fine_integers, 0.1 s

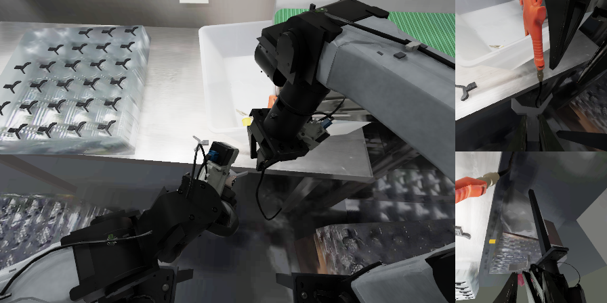R 230 -41 166, -25 30 -92, -92 -38 12, 28. L 201 16 135, 70 -45 -55, -50 -87 8, 13. Camera 49 2 559, 45 4 -89, 5 -100 -2
22993,-4066,16564,-24573,16856,5725,2758,20083,1624,13513,24540,-5986,12812,1300

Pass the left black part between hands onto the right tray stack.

23250,-3490,16677,-24458,16816,5776,2688,20321,1993,13796,24580,-5620,13034,600
